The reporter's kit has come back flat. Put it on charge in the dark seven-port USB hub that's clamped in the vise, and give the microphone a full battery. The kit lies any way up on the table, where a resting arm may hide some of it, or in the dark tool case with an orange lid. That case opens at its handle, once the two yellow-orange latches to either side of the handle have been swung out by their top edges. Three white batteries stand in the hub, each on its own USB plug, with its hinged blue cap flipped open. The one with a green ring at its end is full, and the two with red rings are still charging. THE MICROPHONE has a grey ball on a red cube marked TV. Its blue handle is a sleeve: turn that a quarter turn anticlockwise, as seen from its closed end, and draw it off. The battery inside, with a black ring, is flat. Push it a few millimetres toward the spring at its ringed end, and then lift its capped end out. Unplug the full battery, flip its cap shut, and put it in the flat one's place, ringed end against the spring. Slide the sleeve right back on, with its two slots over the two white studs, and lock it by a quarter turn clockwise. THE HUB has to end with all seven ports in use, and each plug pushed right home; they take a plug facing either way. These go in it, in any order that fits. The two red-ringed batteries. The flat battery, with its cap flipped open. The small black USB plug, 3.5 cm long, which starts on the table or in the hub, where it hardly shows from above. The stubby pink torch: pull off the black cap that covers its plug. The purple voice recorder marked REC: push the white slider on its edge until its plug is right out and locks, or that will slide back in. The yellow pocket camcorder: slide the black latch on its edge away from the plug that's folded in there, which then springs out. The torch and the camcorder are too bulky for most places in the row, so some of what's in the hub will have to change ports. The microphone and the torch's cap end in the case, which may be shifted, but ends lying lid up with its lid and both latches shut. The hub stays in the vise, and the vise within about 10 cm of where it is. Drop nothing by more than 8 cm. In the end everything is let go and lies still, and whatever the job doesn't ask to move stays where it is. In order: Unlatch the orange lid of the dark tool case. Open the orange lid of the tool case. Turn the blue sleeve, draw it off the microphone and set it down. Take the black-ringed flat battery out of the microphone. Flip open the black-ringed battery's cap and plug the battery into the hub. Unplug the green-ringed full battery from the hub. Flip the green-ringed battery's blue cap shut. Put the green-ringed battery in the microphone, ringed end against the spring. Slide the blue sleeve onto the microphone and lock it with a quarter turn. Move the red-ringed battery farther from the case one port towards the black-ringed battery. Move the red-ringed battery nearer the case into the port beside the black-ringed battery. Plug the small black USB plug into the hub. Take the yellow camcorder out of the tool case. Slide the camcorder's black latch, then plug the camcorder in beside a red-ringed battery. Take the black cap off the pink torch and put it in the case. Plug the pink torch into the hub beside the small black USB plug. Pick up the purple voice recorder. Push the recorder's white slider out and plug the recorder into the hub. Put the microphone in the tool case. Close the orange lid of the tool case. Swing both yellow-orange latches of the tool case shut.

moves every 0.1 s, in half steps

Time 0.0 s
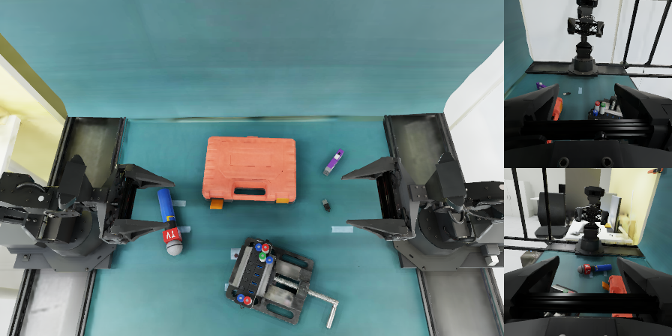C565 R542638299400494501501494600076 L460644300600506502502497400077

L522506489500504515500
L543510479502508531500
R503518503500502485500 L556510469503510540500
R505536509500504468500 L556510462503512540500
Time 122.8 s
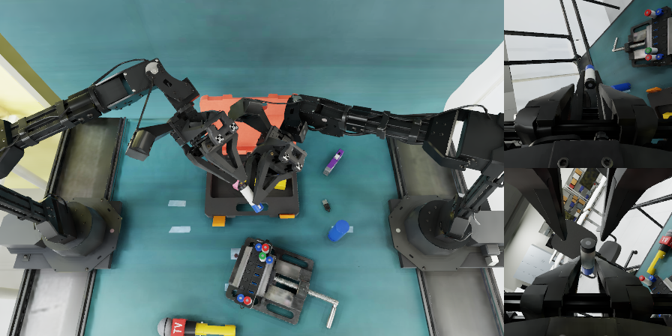C565 R499633298455506411453583529015 L492628303561549438456586524034

L514520493
L515522489
L513522490
L515522491
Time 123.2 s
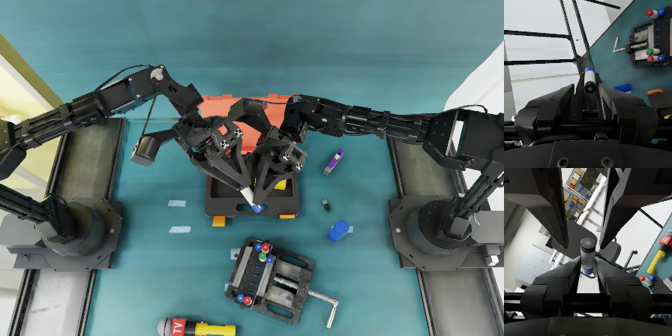C565 R499633298455506411453583529015 L494630301561549438456586524034

L515520491
L511518494
L508516497
L504514500
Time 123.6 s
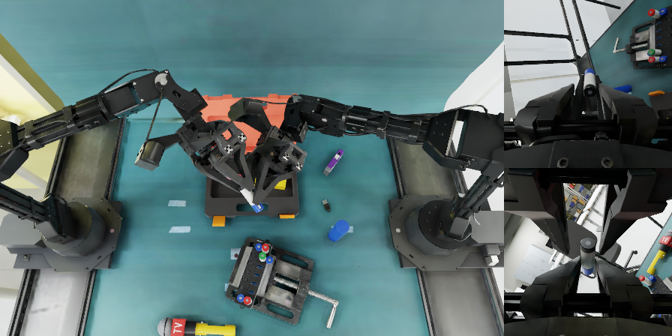C565 R499633298455506411453583529015 L495631300561549438456586524034

L504512500
L504512501
L503510499
L502508501
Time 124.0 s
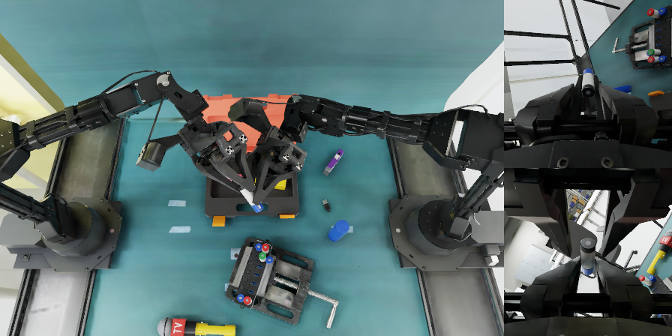C565 R499633298455506411453583529015 L496632300561549438455586524034

L502504501
L502504501
hold
hold
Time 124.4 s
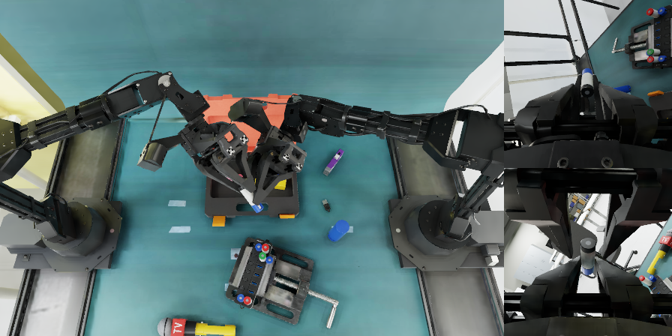C565 R499633298455506411453583529015 L496632300561549438455586524034

L500500500499500502466
L500500500500500500466
L500498500500500500480
L500498500498500499484
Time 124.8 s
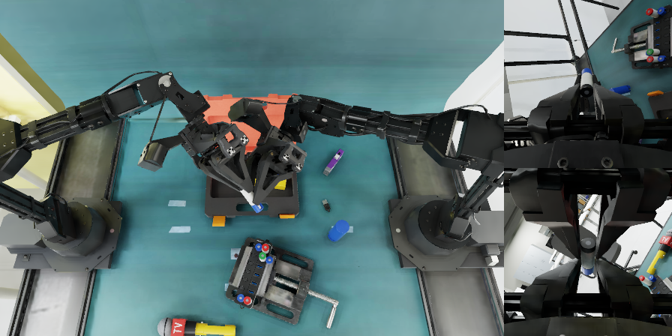C565 R499633298455506411453583529015 L496633300561549438455586524016

L500498500500500500484
L500498500500500500484
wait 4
R499502502500500500514
R500500500500500500514
R500502500500500500512
hold
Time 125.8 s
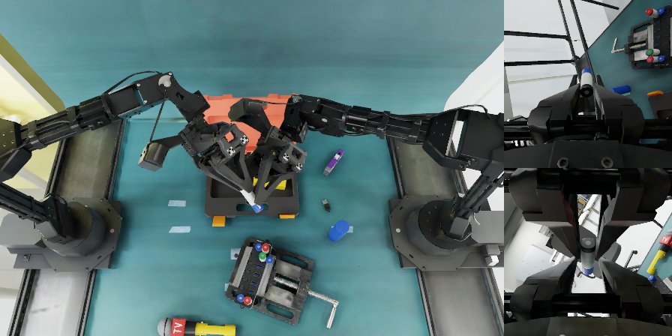C565 R499633298455506411453583529028 L496633300561549438455586524017

hold
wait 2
R501502498494508504500 L500500500473478530490
R502504494489518506500 L499500502448454559490
R504502495486524507500 L500500500436442573490
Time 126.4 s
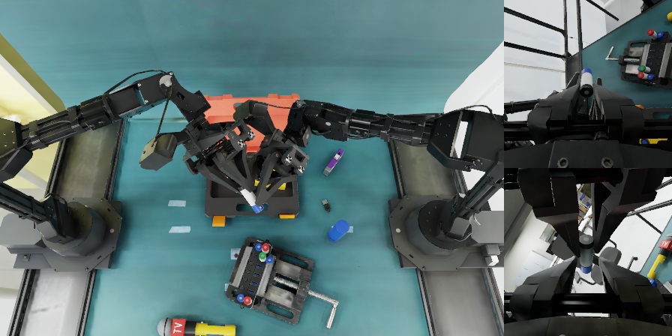C565 R499634298450501414452583528028 L496633300560551438433574497016

R505498493486526507500 L499498502435440575490
R504500491486524507500 L499498502435440575490
R505502487486524507500 L499500502435440575490
R505504487484524507500 L501500503434438577490
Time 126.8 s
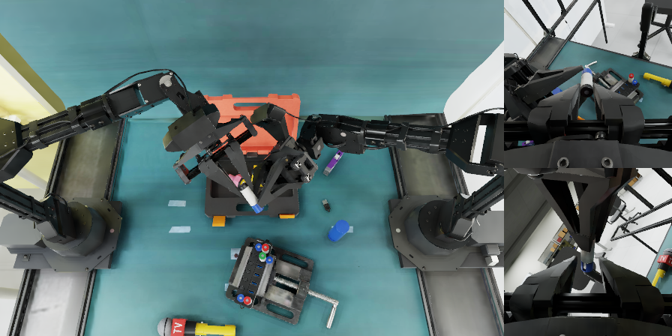C565 R500634297437491423452583529028 L496632299558554439420521443017

R505504487484524507500 L501500503435438575490
R503504488490514503500 L501500503460462546490
R499504491496506500500 L501500503485486516490
R499502493
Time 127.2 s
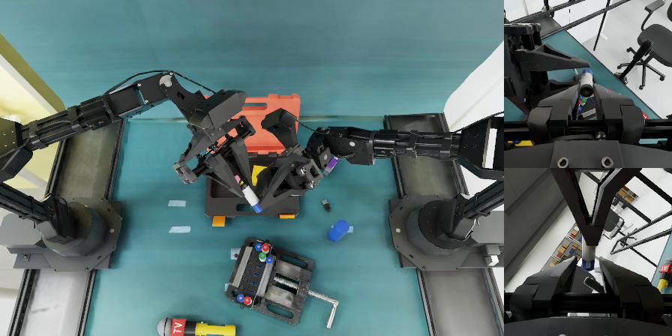C565 R501634297430485430453583529028 L496632299556555439434486426017

R500504494
R500504494
R500504494
R500504494
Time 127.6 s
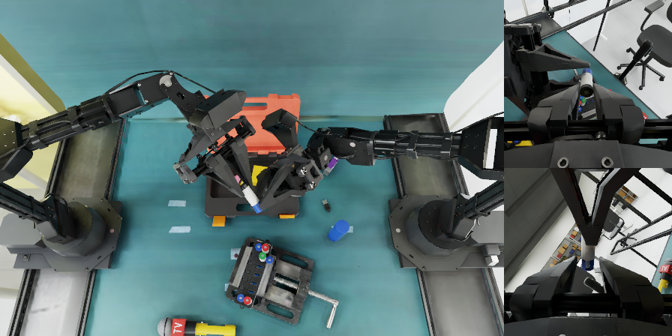C565 R501634296430485430453583529028 L496632299557555438434486427017

R500504496
R499504497
hold
hold
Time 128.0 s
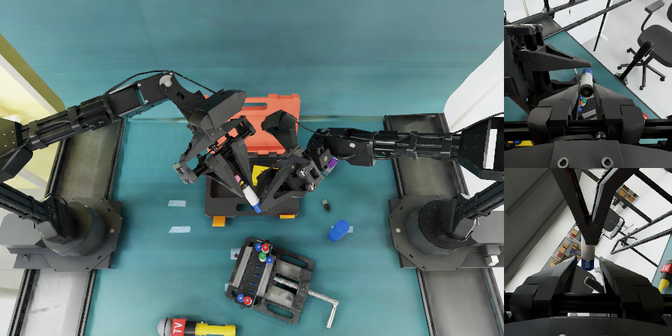C565 R501635296431485430453583529028 L496632299557555439434486427017

hold
hold
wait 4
R500502500498500499481
R500500500498500499481
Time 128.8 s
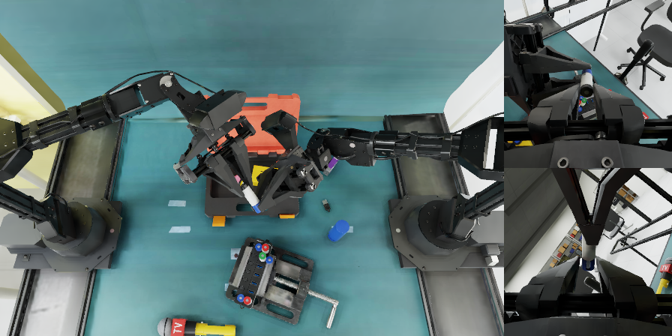C565 R501635296430485430453583529018 L496632299557555438433486427017

R500502500498500499489
R500502500500498500494
R500500500500500500495
R500500500500500500495
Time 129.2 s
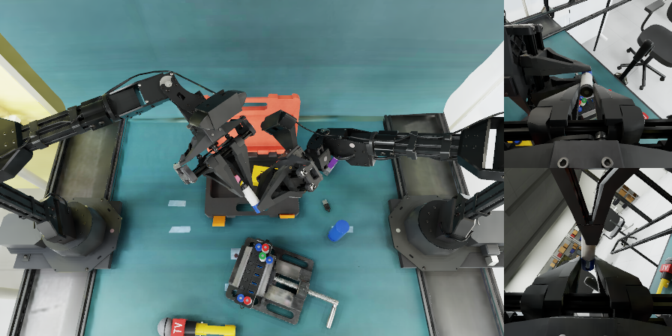C565 R501635296431485430453583529015 L496632299557555438434486427017

R501500496497508503504 L496498499508486497490
R502500494491516505500 L493498497516472492490
R503496493489520506500 L491494494522462489490
R504494491489520506500 L492492493522460487490
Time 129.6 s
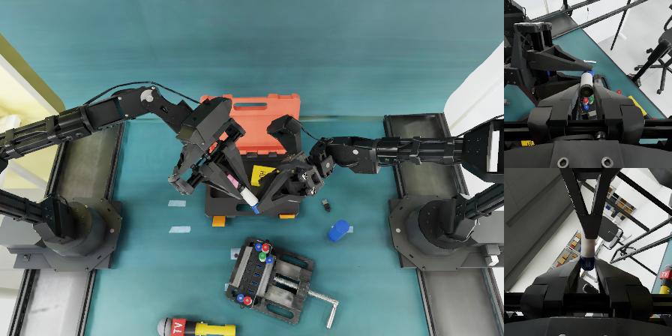C565 R501636295425480437453584529015 L495633299567558454446496416017

R503494493489520506500 L493492495523458486490
R502494494489522506500 L493494495523458486490
R503492493489522506500 L495492496523460486490
R504492495488520508500 L495494496523460486490
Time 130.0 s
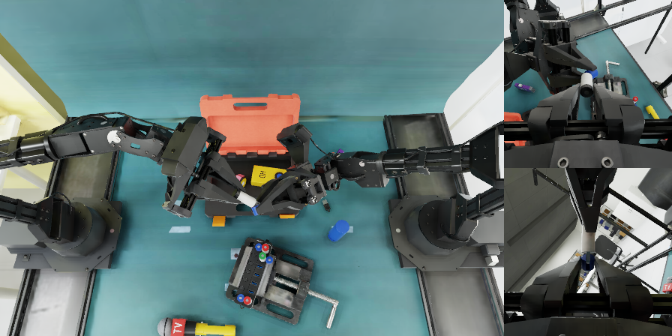C565 R500636294418472450454584528015 L494632298580557480468511406017

R504494495488520508500 L497496497525460486490
R504494495490520509500 L498496495528462485490
R505494493491520507500 L498496495529464486490
R504494495491520507500 L500494494530464484490
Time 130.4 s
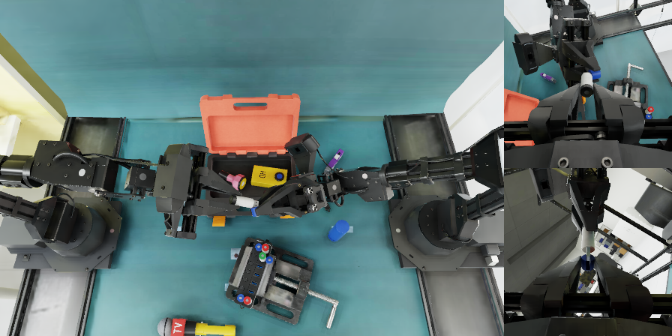C565 R500636294414466463455585527015 L493632297585553507494523403017

R504492495490522509500 L502496494532462485490
R504490495490522509500 L501494496535462484490
R504492495490520509500 L503496493534462486490
R504492495490520509500 L504498495534462486490
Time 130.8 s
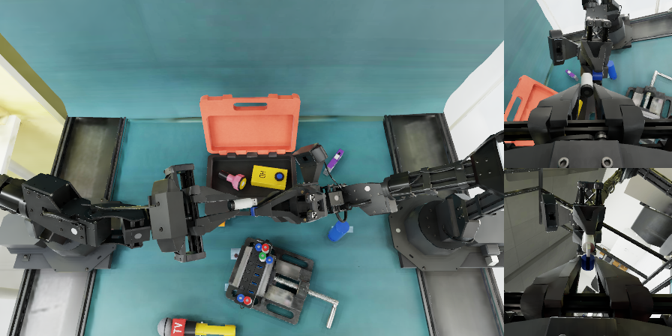C565 R500636293411460478455585528015 L493632296583543535519536409017

R504494495490518509500 L504498495533462487490
R503494493490518509500 L506498491531462487490
R504492491487518510500 L505498493529460486490
R503490493487518510500 L507500492529458486490
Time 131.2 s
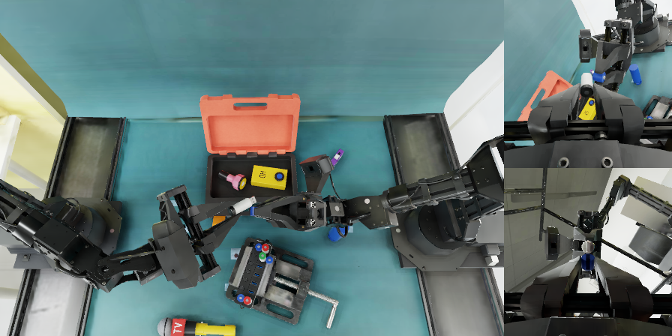C565 R500636293411456493456585528015 L493632294575530559542548423017

R503492493487518510500 L507498492527458487490
R503490493489518511500 L506498491527460487490
R501488492491520511500 L506498491528460485490
R499486493491520511500 L506494491526458483490
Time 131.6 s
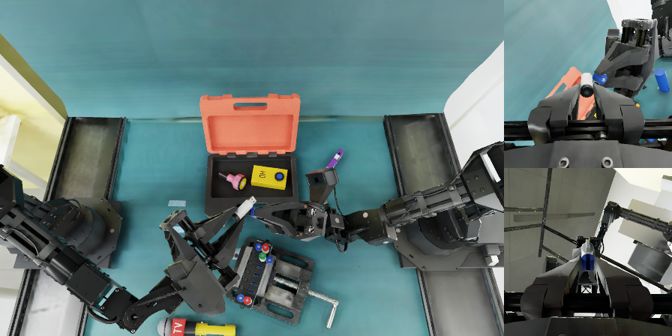C565 R500637293412453508457586527015 L493634293559516579561555443017

R499484491489518511500 L506492491526458483490
R499482493489518511500 L505494493526458483490
R497484492491518511500 L505492493525460482490
R497484490491520511500 L505494493525460482490
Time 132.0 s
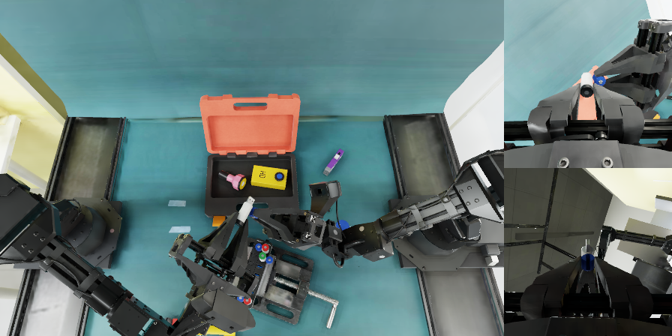C565 R499636292416451523457586526015 L494634292539500592575558468017

R499484493494512509500 L504494495517474485490
R500486496499506508500 L502492501509486489490
R500484496501500507500 L502490505505494493490
R500484494502498505500 L500488504503498493490
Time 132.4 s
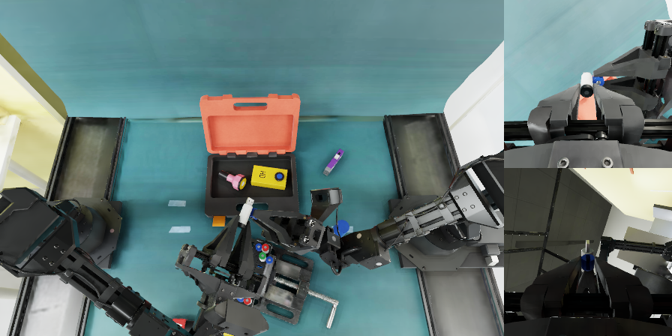C565 R499636292418450528457586526015 L494635292531494595579557477017

R499484493502498505500 L501488503503498493490
R499484493502498505500 L501488503503498493490
R500486494 L500490504502498494490
R500490494 L501496503
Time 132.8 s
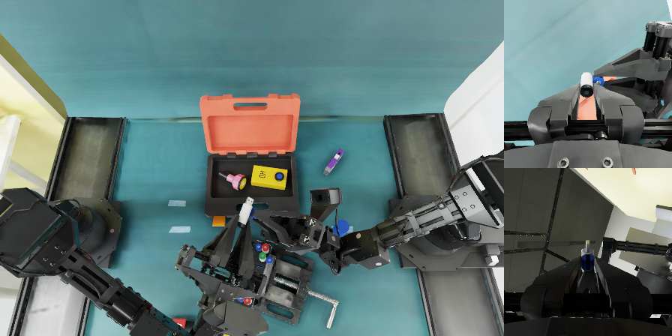C565 R499635292419449528455585526015 L494634292531493595580556479017

R500492496 L501496503
R500494496
R500496494
R500496496
R500498496
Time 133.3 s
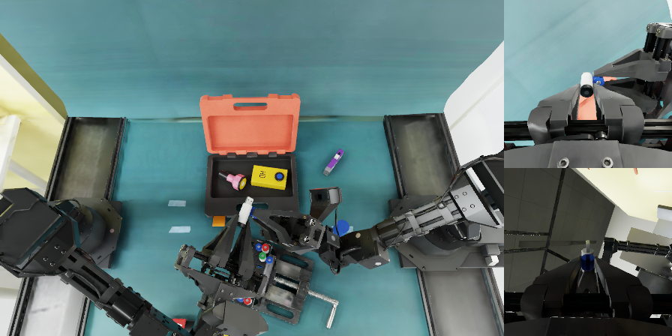C565 R499635292419448527455585527015 L494633292530492595581555479017

R501498496500498500519
R501498496500500500519
R503498499500500500513
R501500509 L499500491
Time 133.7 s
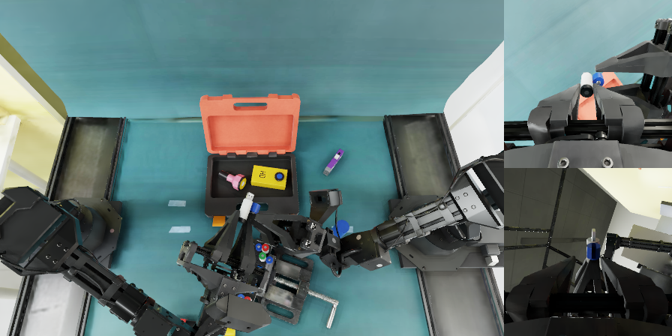C565 R499634290419447525454584527033 L494633294529492595581555480017

R500502511 L498498488
R500504511 L500500489
R500504511 L499498491
R525518502 L498500495
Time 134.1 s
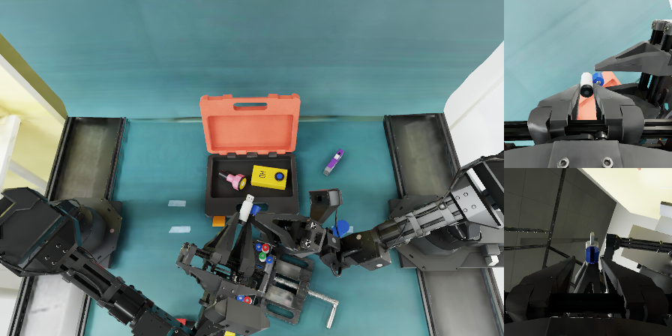C565 R499634291419448526454585527033 L494633292530492595581555479017

R549534492
R546534486
R540544471506502490500
R536554465516508481500
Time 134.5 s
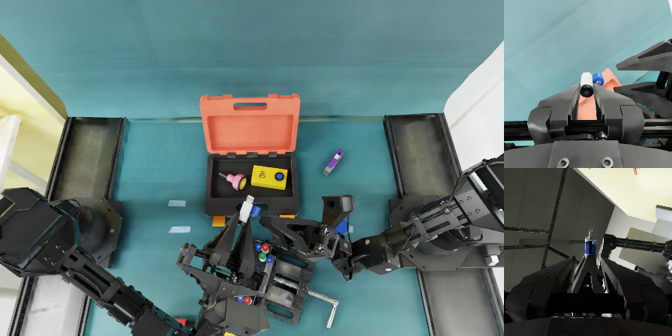C565 R506640289419449527457585530033 L494633292530492595581555479017

R529562464525512471500 L499518513486496503490
R523564464528514468500 L500538526470488505490
R519564469528514464500 L501550530459484505490
R518564473528514464500 L500552537457482504490
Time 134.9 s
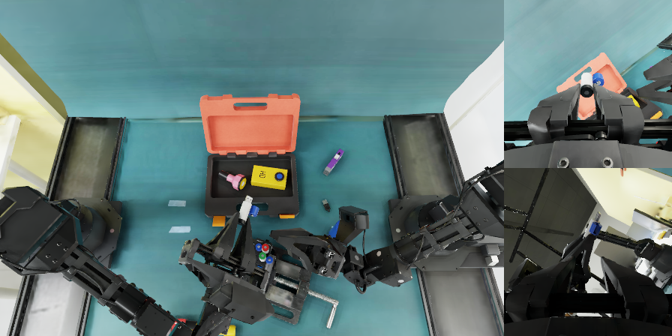C565 R510648283413459528476585547033 L494640295525510596580554474016

R515564474529512464500 L500556532457482506490
R515562478529512464500 L501558524457482506490
R515562480530510463500 L500556517457482504490
R514562482530510463500 L500556511457482504490
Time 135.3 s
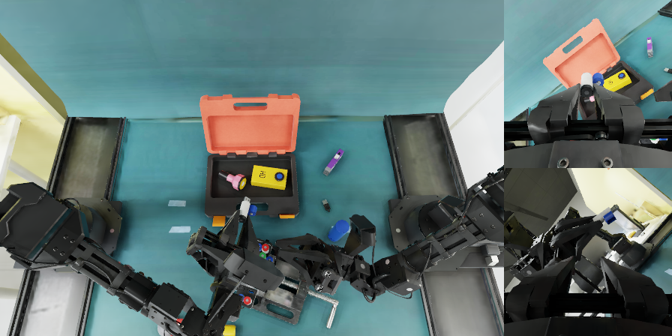C565 R511656280409472530497578563033 L493650298515535592581549469017

R515560480530508463500 L501554507455484504490
R516558483530508463500 L503554503455484504490
R516560481528506462500 L503550497456484502490
R518558481528504462500 L504550491456484502490
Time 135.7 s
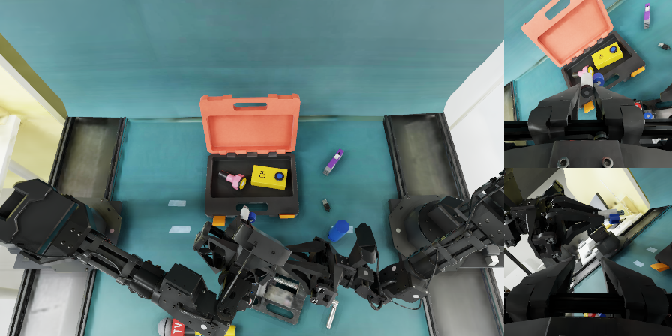C565 R513664277406487532517563576033 L493659297506559581583542463017

R521558480528502462500 L506548485457486500490
R521556480528502462500 L507546481455486499490
R523558479528498462500 L507544477455486499490
R524556477528496462500 L508542475454486501490
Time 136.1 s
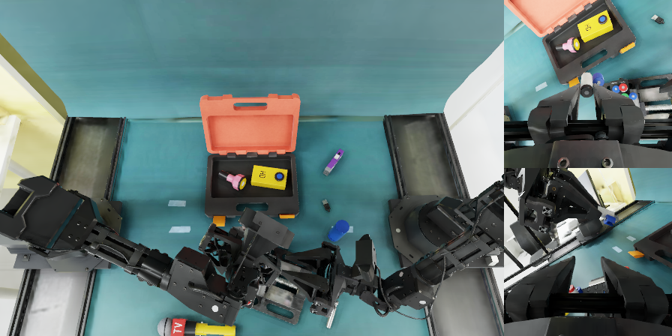C565 R515673274405502532530543585033 L493667293500578563586532460017

R526554478528494462500 L511538472455488499490
R529556477528494462500 L513536468453488498490
R529558475528492464500 L517534464454488497490
R532556474528490464500 L516532461454488497490
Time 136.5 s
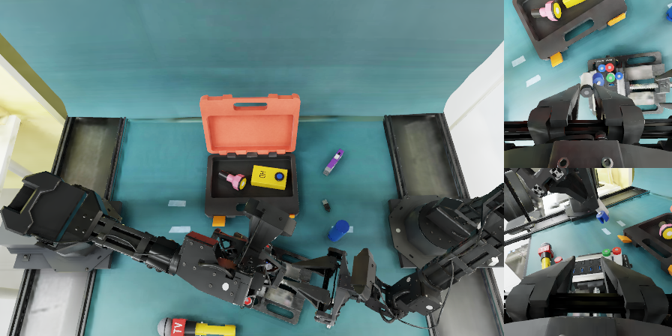C565 R519681270407518531534520592033 L495674286498592539588520458017

R536558474528488464500 L518534460454486497490
R538556474528486464500 L519534458454486497490
R529540482516490476500 L521542459456486497490
R519524495507496488500 L518544462458488496490
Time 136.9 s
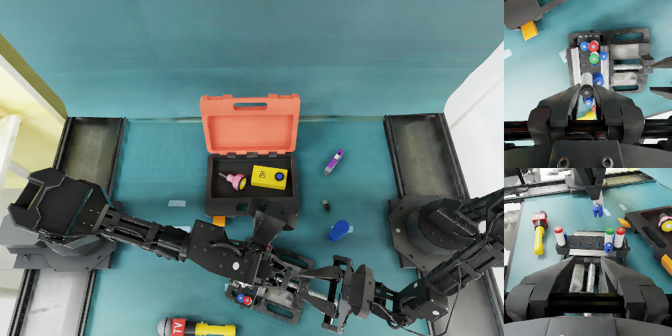C565 R523687266409529528530502595033 L498680278498599514592507460017

R511514500 L511540472468490498490
R510510502 L503542486480492501490
R508510501 L500540496489494500490
R509508499 L499538497493496501490
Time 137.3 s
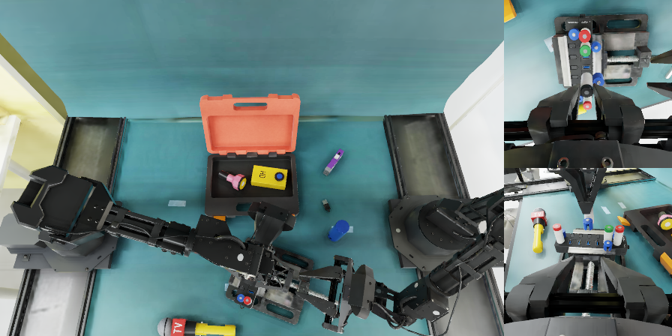C565 R524688266409530529530501595033 L499686274500600503593501463017

R506508500 L499532502495496502490
R504506500 L497530501495496502490
L498528506
L498524506
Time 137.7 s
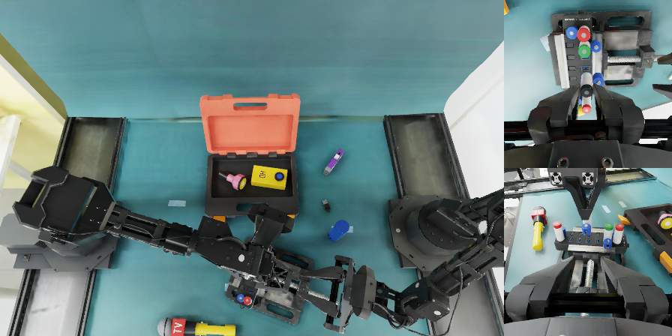C565 R524688266409530528530500595033 L499690274500600501593501463017

L499524504
L499522504496496500490
L499516504
L498512506
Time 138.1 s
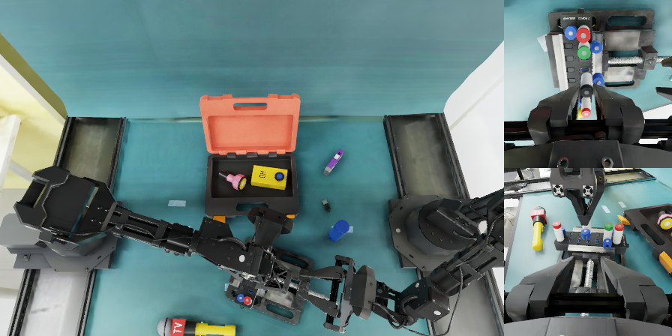C565 R524688266409530529530500595033 L499692273500600500593500463017

L498508506
L498506506
L498504506
L498504506
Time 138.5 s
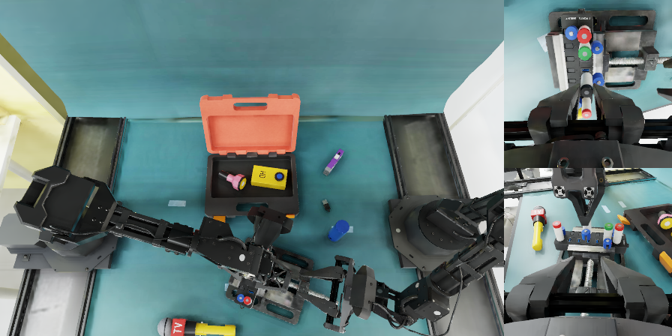C565 R524688266409530529530500595033 L499693273500600499593500464017

L499502504
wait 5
L502498501
L501500498
L500506500
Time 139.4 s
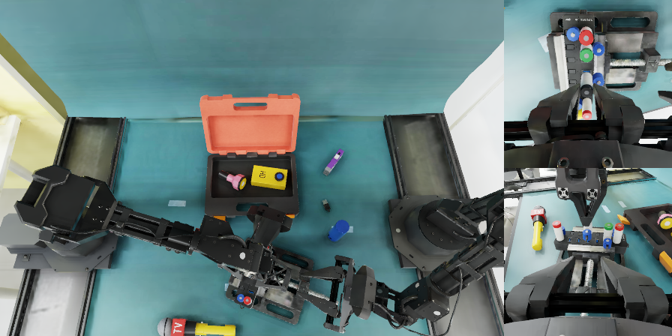C565 R524689266409530529530500595033 L499694274499600499594500465017

L501510498
L500510500
L500510500
L498512499
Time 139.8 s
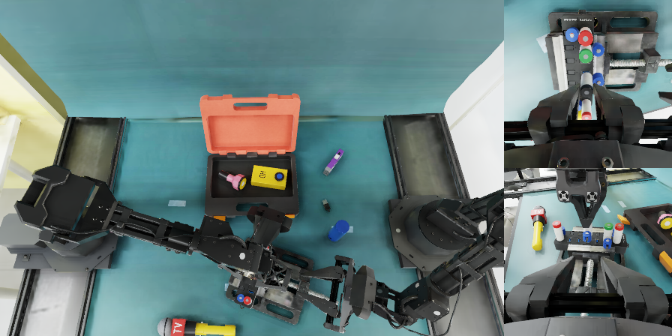C565 R524689266409530529530500595033 L499694274500600499594499465017

L497514501
L500512500
L500512500
L500510500
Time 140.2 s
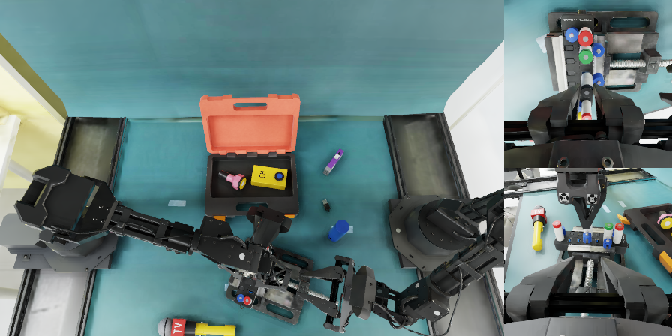C565 R524689266409530529530500595033 L499695274501600499594499465017

L498512499
L498510499
L499510502
L500510500
L499508502
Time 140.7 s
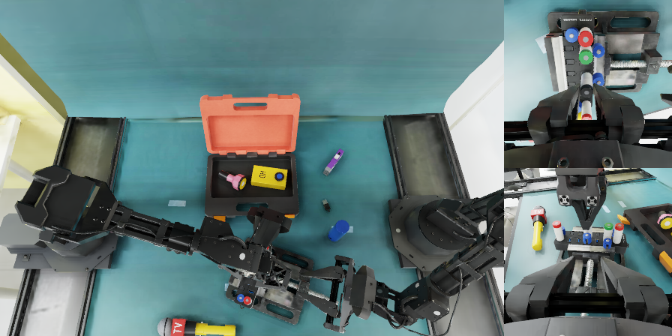C565 R524689266409530529530500595033 L499696274500600499594499465017

L500508500
L499508502
L500506500
L498492499
L499480502499498504490
L502472501
L504470500
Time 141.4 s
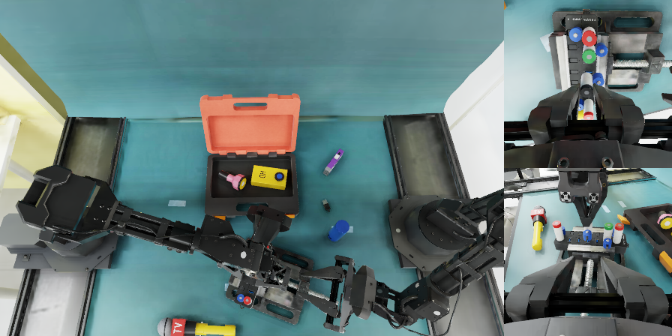C565 R524689266409530529530500595033 L498694274498600499594502465017

L505478498
L505484498
L505492498
L505498498
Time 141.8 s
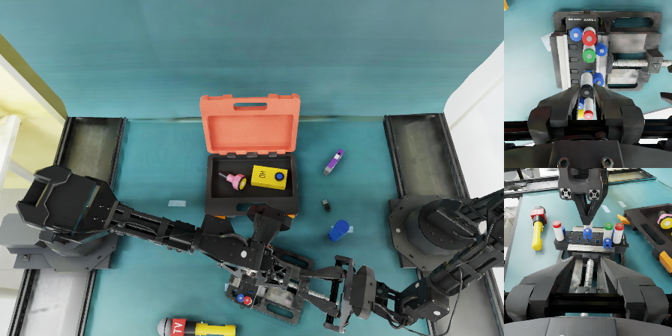C565 R524689266409530529530500595033 L499693274498600499594502466017

L505498498
L503502499
L501508498
L500506500
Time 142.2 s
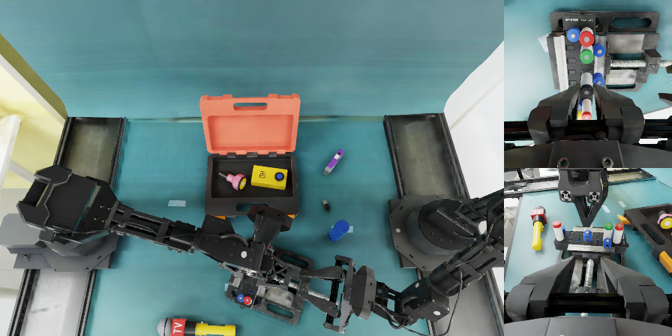C565 R524689266409530529530500595033 L499694274499600498594501465017

hold
hold
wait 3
L497500497
L497500497
